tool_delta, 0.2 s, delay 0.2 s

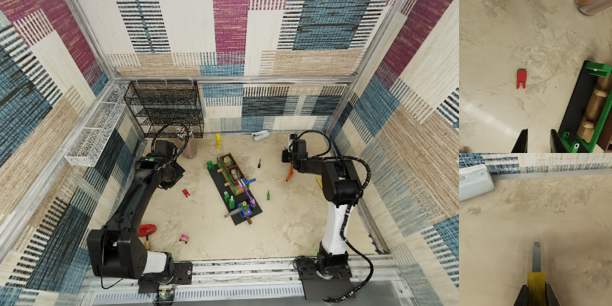R 318 842 674, -2 62 78, 100 3 1, 15. L -226 701 427, 3 92 39, 68 -30 67, 20. Camera 889, 0 78 63, 100 0 0

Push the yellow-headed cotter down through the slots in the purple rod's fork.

R483465451511485519485 L500500500500500500501
